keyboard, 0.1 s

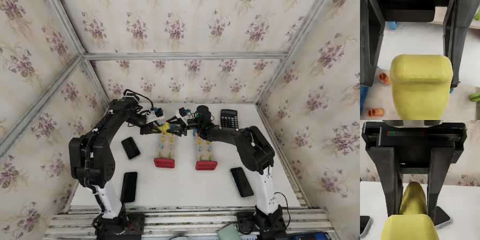R -54 599 447, -99 3 -10, -10 1 99, 55. L -100 606 435, 72 69 7, 12 -2 -99, 28. Camera 793, 1 77 63, 100 -1 0

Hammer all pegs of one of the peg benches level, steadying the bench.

R> d14 f9 w12 e2 l3 L> a13 r1 s12 k1 e1 j1 x28
